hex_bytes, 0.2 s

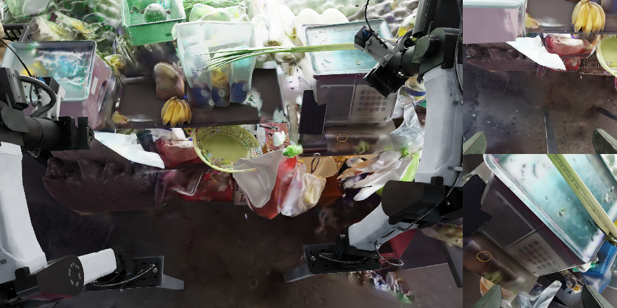R 360 496 489, 4 80 60, 64 -49 60, 70. L -371 531 326, -5 88 47, 100 1 8, 92. Camera 751, -1 88 47, 100 1 0

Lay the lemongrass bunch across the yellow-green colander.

87E93B89577685654E525800800800800800800000
